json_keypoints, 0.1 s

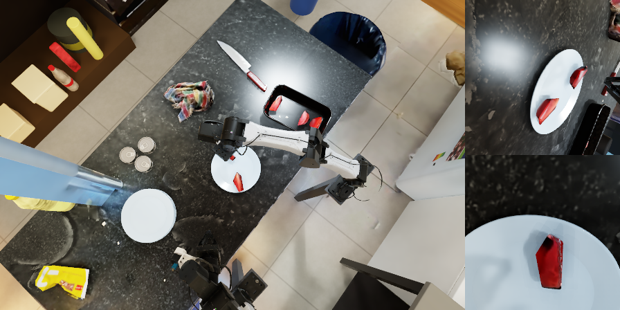R 410 -31 106, 7 5 -100, 8 -100 -4, 42. L 233 225 163, 58 -50 -65, 51 -40 76, 19. Camera 213 137 1143, 16 -16 -97, -71 -71 0
{"right": {"points": [401.8, -36.8, 225.2, 407.4, 0.0, 106.9, 412.1, -62.0, 104.2]}, "left": {"points": [164.0, 284.4, 240.3, 243.3, 217.0, 177.6, 223.6, 232.7, 147.9]}}

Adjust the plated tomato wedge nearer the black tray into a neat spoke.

{"right": {"points": [412.0, -33.6, 183.6, 408.7, -2.4, 63.7, 414.4, -64.6, 63.6]}, "left": {"points": [164.0, 284.6, 240.2, 243.4, 216.7, 177.8, 223.3, 232.8, 147.4]}}
